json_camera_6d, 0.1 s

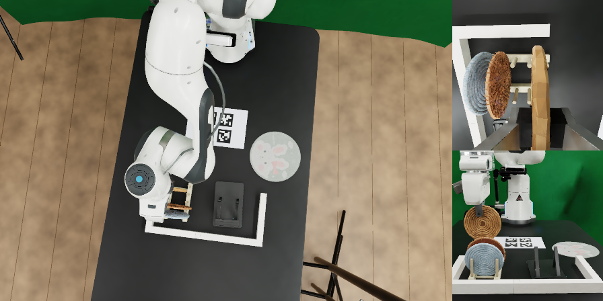R -180 110 1064, 2 15 99, 14 -98 15, 9. Camera 1242, 0 -17 -99
{"arm": {"position": [-0.180, 0.110, 1.064], "rotation": [-0.990, -0.139, 0.038, 0.143, -0.978, 0.150], "gripper": 0.009}}

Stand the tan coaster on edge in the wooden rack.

{"arm": {"position": [-0.173, 0.124, 1.071], "rotation": [-0.989, -0.145, 0.026, 0.148, -0.976, 0.160], "gripper": 0.000}}
